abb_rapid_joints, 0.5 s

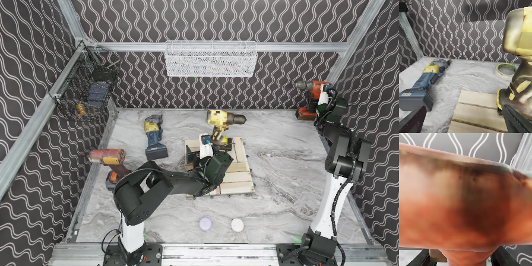R joints -19 139 105 26 -17 -7, 663 -497 178, 99 -5 -13, -4 -100 9, 56. L joints -53 105 54 25 -68 -21, 377 77 165, 93 32 -17, 31 -95 -9, 90. Camera -134 75 876, 63 0 -78, 0 -100 0
T_ROB_R: MoveAbsJ [-19.2,139.2,105.5,26.3,-17.5,-7.2], vmax, fine, tool0;
T_ROB_R: g_MoveTo 56.4;
T_ROB_L: MoveAbsJ [-53.4,104.9,53.8,24.5,-68.0,-20.8], vmax, fine, tool0;
T_ROB_L: g_MoveTo 89.5;

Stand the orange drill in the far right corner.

T_ROB_R: MoveAbsJ [-19.0,155.6,127.4,34.6,-21.3,-10.0], vmax, fine, tool0;
T_ROB_R: g_MoveTo 16.6;
T_ROB_L: MoveAbsJ [-55.4,115.8,53.2,53.6,-63.8,-2.5], vmax, fine, tool0;
T_ROB_L: g_MoveTo 89.8;
